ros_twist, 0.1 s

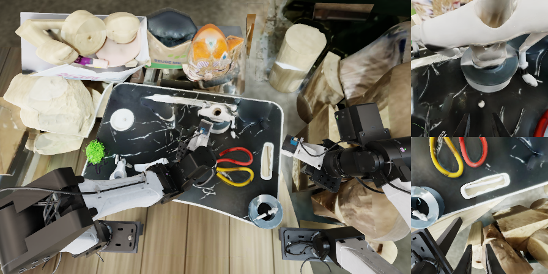R 191 -241 132, 11 23 -97, 91 -42 0, 18. L 288 27 38, 77 -24 -59, -35 -93 -9, 28. Camera 68 -5 712, 32 4 -95, 4 -100 -3

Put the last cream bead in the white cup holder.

right_twist: {linear: {x: 0.000, y: 0.000, z: 0.000}, angular: {x: 0.00, y: 0.00, z: 0.00}}
right_gripper: {position: 0.018}
left_twist: {linear: {x: 0.000, y: 0.000, z: 0.000}, angular: {x: 0.00, y: 0.00, z: 0.00}}
left_gripper: {position: 0.028}
